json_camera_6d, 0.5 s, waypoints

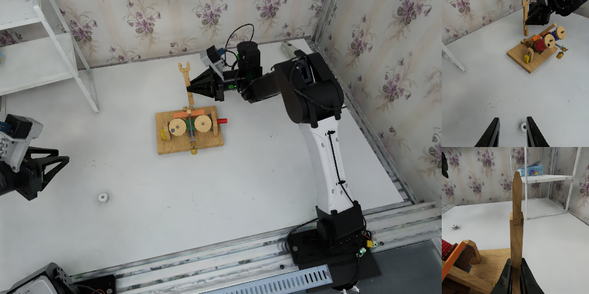R -86 -176 823, -99 17 -4, -16 -79 60, 9. L -338 22 584, 46 -31 83, 84 46 -29, 30. Camera 712, 0 -54 -84
{"right": {"position": [-0.086, -0.176, 0.823], "rotation": [-0.066, -0.596, -0.800, -0.158, -0.786, 0.598], "gripper": 0.009}, "left": {"position": [-0.338, 0.022, 0.584], "rotation": [0.292, -0.829, -0.476, 0.839, 0.461, -0.289], "gripper": 0.030}}

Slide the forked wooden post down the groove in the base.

{"right": {"position": [-0.096, -0.175, 0.829], "rotation": [-0.012, -0.543, -0.839, -0.182, -0.824, 0.536], "gripper": 0.000}, "left": {"position": [-0.338, 0.022, 0.584], "rotation": [0.292, -0.829, -0.477, 0.838, 0.462, -0.290], "gripper": 0.030}}
